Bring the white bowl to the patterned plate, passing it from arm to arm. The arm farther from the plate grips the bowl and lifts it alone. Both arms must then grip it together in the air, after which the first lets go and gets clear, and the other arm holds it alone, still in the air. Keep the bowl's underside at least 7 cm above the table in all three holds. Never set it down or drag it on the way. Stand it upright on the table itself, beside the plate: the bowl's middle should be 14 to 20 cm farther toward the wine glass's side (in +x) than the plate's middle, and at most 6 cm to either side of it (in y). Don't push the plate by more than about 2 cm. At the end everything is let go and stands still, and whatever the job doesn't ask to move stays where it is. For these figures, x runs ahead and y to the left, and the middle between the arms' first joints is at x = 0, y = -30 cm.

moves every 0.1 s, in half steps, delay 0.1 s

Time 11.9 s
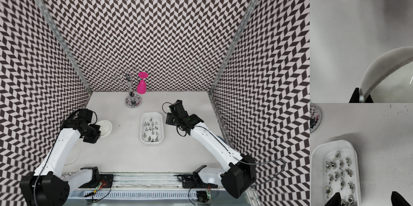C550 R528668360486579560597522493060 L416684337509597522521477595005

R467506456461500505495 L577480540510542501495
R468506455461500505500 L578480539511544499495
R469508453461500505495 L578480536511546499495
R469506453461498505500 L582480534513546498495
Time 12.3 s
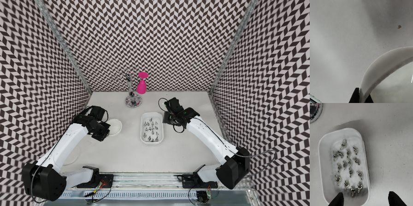C550 R522666357483586548596525490054 L429684340513597518543478588005

R468506452461498505500 L586482530511546497495
R468504452461498505500 L589482530511548497495
R469504451459498503495 L591482528510548495495
R469504451459498503495 L592480527510548495495
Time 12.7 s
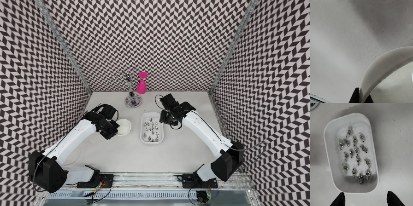C550 R516665354478591535595528487050 L441685342516598515563478574005

R469504451459498503495 L595480524508548494495
R471504449459498503500 L594480521508550494495
R475504450460498502500 L597482518507550493495
R478504453465500500500 L593482517507548493495
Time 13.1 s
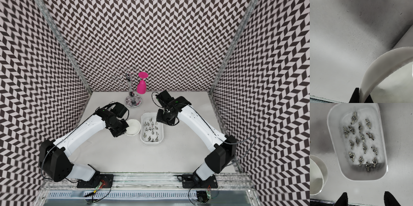C550 R511663352474594522594529483045 L455685344518598510580479556005

R487506458472500499500 L570484512505536491495
R492506461474500498500 L560484511505532491495
R496506466479498497500 L554484509505528491495
R494506471480498498500 L557482509504528493495
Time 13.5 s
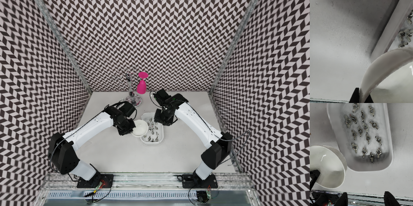C550 R508662349472595514593530481045 L464685345521598507589478541005

R496508472481498497500 L554484506504526493495
R497508473484498497500 L538484505504518493495
R500508476487500496500 L531484504501516493495
R502508477488500495500 L530484506501514493495
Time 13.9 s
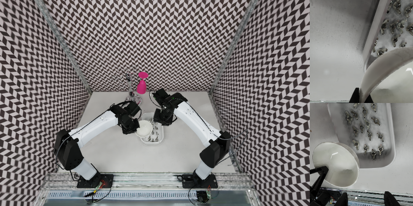C550 R507662348471595511593530480045 L470685345522597505592478531006

R502508480488500495500 L533484506501516493495
R502508480488498495500 L534486501501516493495
R502506483490498496500 L533486500501516493495
R502506489494500497500 L534486501501516493495
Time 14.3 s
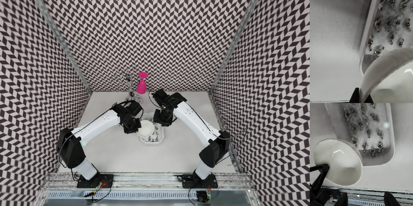C550 R507663347472596508593529479045 L473685346522597504594478526006

R501502493 L529486504501512493495
L521486503501508493495
L517486502501506493495
L514484502501504493495
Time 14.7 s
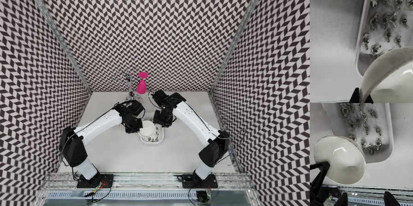C550 R507663346473596506594528479045 L475685346522597503595478522006

L514484502501504493495
L514484502501504493495
L514486502503504494495
L510492501
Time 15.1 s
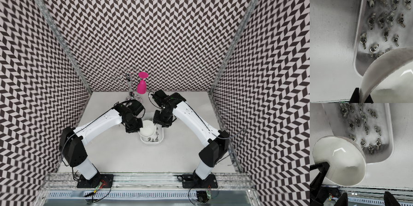C550 R507663346473596506594527479045 L476684346524597503595476521006

L506498500
hold
hold
hold
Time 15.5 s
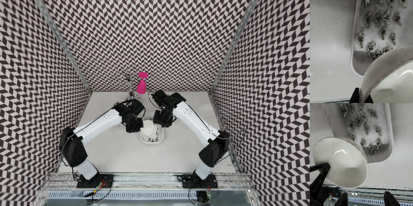C550 R507663346473596506594527479045 L477683346525597503595475520006

R497516497
R495532493501498501500
R491554492503498503493
R484552497506498505493
R483528504509500508500
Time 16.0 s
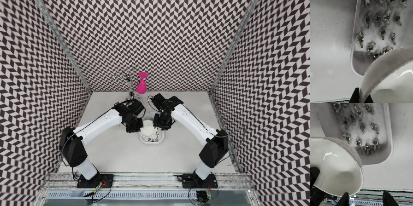C550 R507671344475597502595524479040 L477683346525597503595475520006

R481518512510500509500
R482516514510502509500
R483518509507502507500
R486516506506500505500
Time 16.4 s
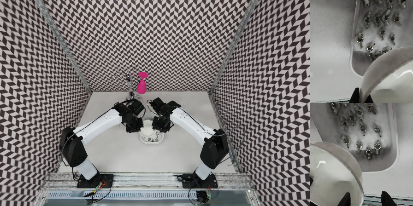C550 R505678344474596504594526479038 L477683346525597503595475520006

R488508508507500504500
R490510508507500504495
R492512506506500503495
R493514505
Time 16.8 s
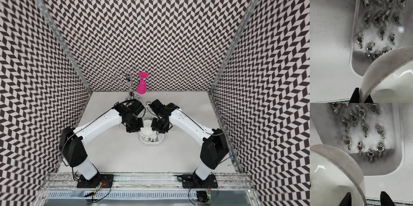C550 R503680344473596505594528479035 L477683346525597503595474520006

R493512505
R495510506
R496506504
R499504504
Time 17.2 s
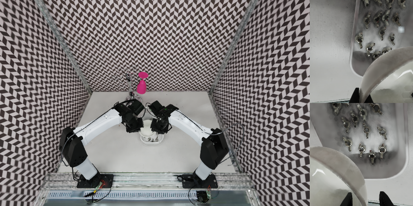C550 R502682344472596505594529480034 L477683346525597503595474520006

R501504501
R501504501
R503504500
hold
